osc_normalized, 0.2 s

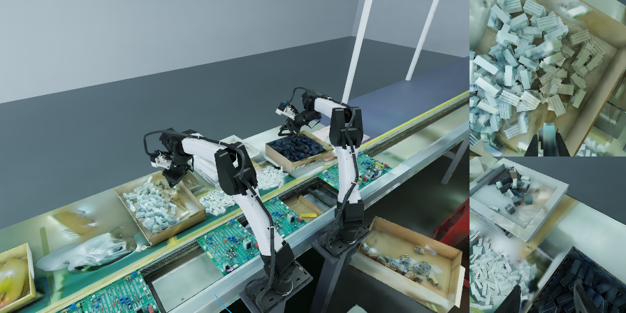R 495 -291 187, 61 44 -66, 58 -81 0, 49. L 516 264 123, 34 17 -92, 50 -86 2, 15. Camera -310 550 824, 67 -48 -56, -58 -82 0

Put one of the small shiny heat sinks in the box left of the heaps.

[0.000, 0.000, 0.000, 0.000, 0.000, 0.000, -0.08, 0.000, -0.001, -0.151, 0.005, 0.000, -0.002, 0.81]
